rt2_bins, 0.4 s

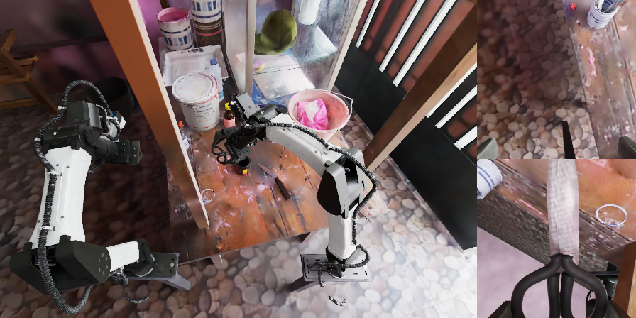R 317 65 191, 0 65 -76, -76 -50 -42, 68. L 275 358 241, 47 2 -88, 1 -100 -2, 93. Camera -129 -5 826, 56 1 -83, 1 -100 -1

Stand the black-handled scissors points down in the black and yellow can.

0 136 136 126 117 160 114 87 128 128 128 128 128 128 0
